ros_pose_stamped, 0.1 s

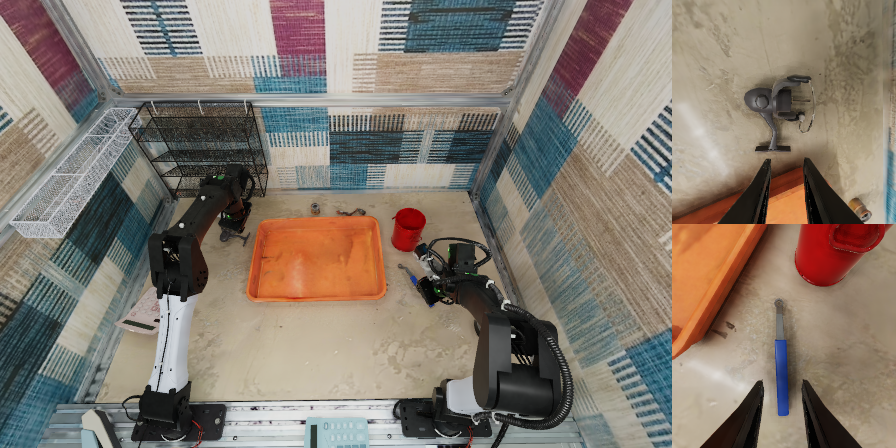R 322 -312 54, 48 19 -86, 43 -90 4, 41. L 539 253 68, 25 13 -96, 93 -32 20, 34. Camera -109 -63 869, 63 0 -78, -1 -100 -1
right_pose: {position: {x: 0.3220, y: -0.3121, z: 0.0541}, orientation: {x: -0.939, y: -0.217, z: -0.266, w: 0.038}}
right_gripper: {position: 0.0410}
left_pose: {position: {x: 0.5388, y: 0.2526, z: 0.0682}, orientation: {x: 0.799, y: 0.585, z: 0.142, w: 0.023}}
left_gripper: {position: 0.0344}

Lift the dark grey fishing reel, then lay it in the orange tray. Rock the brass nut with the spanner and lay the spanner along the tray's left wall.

right_pose: {position: {x: 0.3287, y: -0.3137, z: 0.0622}, orientation: {x: -0.935, y: -0.214, z: -0.280, w: 0.030}}
right_gripper: {position: 0.0414}
left_pose: {position: {x: 0.5263, y: 0.2495, z: 0.0613}, orientation: {x: 0.803, y: 0.582, z: 0.128, w: -0.010}}
left_gripper: {position: 0.0340}
